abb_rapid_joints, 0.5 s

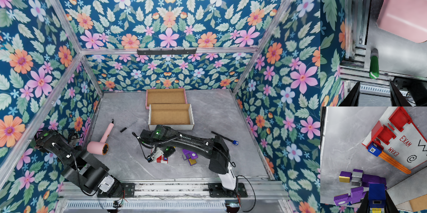R joints 66 118 110 -88 14 -56, 182 18 128, 16 -21 -97, 83 56 1, 21. L joints 58 82 70 -77 2 47, 128 509 142, 0 0 -100, 19 -98 0, 44. Camera -107 50 910, 61 1 -79, 0 -100 -2
T_ROB_R: MoveAbsJ [66.2,118.1,109.6,-87.7,13.7,-55.5], vmax, fine, tool0;
T_ROB_R: g_MoveTo 20.7;
T_ROB_L: MoveAbsJ [58.2,81.8,70.3,-77.5,1.7,47.2], vmax, fine, tool0;
T_ROB_L: g_MoveTo 43.8;

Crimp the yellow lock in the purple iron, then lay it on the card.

T_ROB_R: MoveAbsJ [67.7,120.4,111.3,-84.7,14.7,-66.4], vmax, fine, tool0;
T_ROB_R: g_MoveTo 0.0;
T_ROB_L: MoveAbsJ [58.2,81.9,70.4,-77.6,2.1,47.2], vmax, fine, tool0;
T_ROB_L: g_MoveTo 44.8;
